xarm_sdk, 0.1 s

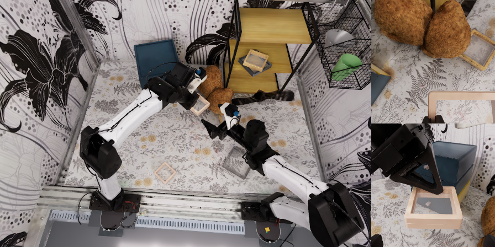R 313 -63 226, 66 74 -11, 75 -67 0, 89. L 388 18 221, 44 -40 -80, -67 -74 0, 7. Camera -87 18 922, 45 3 -89, 6 -100 0
right.set_servo_cartesian([312.7, -63.5, 226.5, -177.5, -83.8, 45.8])
right.set_gripper_position(818)
left.set_servo_cartesian([387.5, 18.3, 221.4, -179.8, -36.6, -42.2])
left.set_gripper_position(60)

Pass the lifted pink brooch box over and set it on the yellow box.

right.set_servo_cartesian([313.9, -63.6, 229.3, -177.9, -84.2, 46.1])
right.set_gripper_position(827)
left.set_servo_cartesian([387.4, 18.2, 221.4, -179.8, -36.6, -42.2])
left.set_gripper_position(0)
